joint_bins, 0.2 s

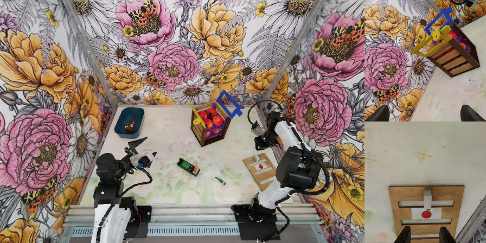R joints -15 97 79 -69 0 -32, 308 -388 117, 6 -3 -100, 30 -95 4, 32. L joints 4 24 30 -11 47 51, 209 198 295, 73 -69 -4, -48 -46 -75, 77. Camera -138 63 879, 64 -1 -77, 0 -100 1

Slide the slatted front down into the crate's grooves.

126 130 123 135 128 126 89 128 128 128 128 128 128 213
